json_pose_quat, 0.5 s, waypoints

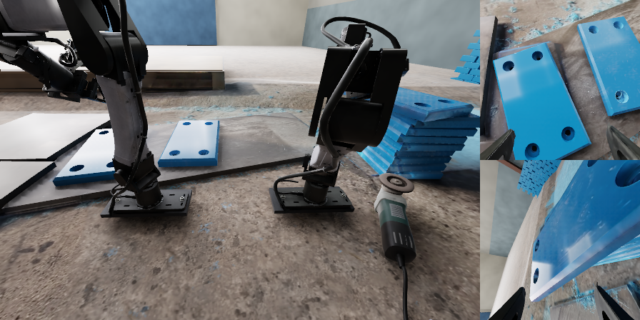R 224 -432 280, 50 -82 -30, -54 -2 -84, 68. L 205 422 239, 67 -14 -73, -19 -98 2, 91. Camera -416 4 419, 84 -4 -54, -4 -100 1
{"right": {"position": [0.224, -0.432, 0.280], "rotation": [0.016, -0.399, 0.699, -0.593], "gripper": 0.068}, "left": {"position": [0.205, 0.422, 0.239], "rotation": [0.042, 0.926, -0.085, 0.366], "gripper": 0.091}}

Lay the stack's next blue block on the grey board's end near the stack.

{"right": {"position": [0.220, -0.424, 0.278], "rotation": [0.028, -0.248, 0.724, -0.643], "gripper": 0.069}, "left": {"position": [0.205, 0.423, 0.239], "rotation": [0.041, 0.924, -0.090, 0.368], "gripper": 0.092}}
